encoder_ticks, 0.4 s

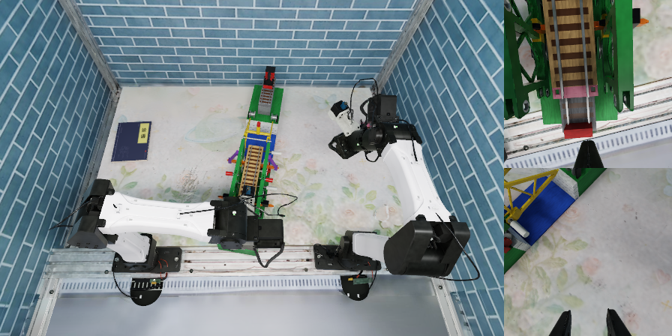R joints -3 69 63 -53 -19 -28, 300 -264 211, 49 31 -81, 51 -86 -1, 30. L joints -92 89 76 -73 -18 -77, 42 18 166, 31 -9 -95, -24 -97 1, 0. Camera -171 13 890, 49 -3 -87, -1 -100 2
2013,2834,2770,1440,1831,1726,30,1007,3066,2918,1223,1843,1170,0

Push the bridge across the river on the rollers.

2009,2834,2765,1448,1834,1729,31,989,3059,2829,1291,1794,1121,0
